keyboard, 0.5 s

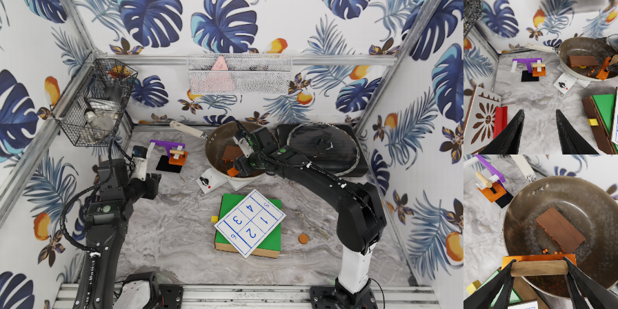R 49 721 545, -40 74 53, 79 0 61, 68. L -247 639 425, 15 57 81, 98 0 -18, 45. Camera 902, 1 78 62, 100 -1 0

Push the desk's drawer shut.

R> d6 f15 w52 k2 e17 j1 x41 L> x1
